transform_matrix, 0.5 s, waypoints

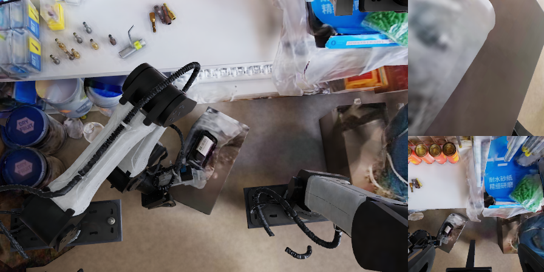R 272 -274 617, 46 0 -89, -2 -100 -1, 94. L 50 37 63, -33 -50 -80, -91 -5 40, 48. Camera 7 -12 1021, 20 -6 -98, -9 -100 4
right matrix: 0.886 -0.020 0.463 0.272 -0.022 -1.000 0.000 -0.274 0.463 -0.010 -0.886 0.617; gripper: 0.094
left matrix: 0.240 -0.914 -0.327 0.050 -0.867 -0.050 -0.496 0.037 0.437 0.403 -0.804 0.063; gripper: 0.048

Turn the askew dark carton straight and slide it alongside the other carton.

left matrix: 0.247 -0.927 -0.284 0.063 -0.925 -0.138 -0.354 0.040 0.289 0.350 -0.891 0.084; gripper: 0.079
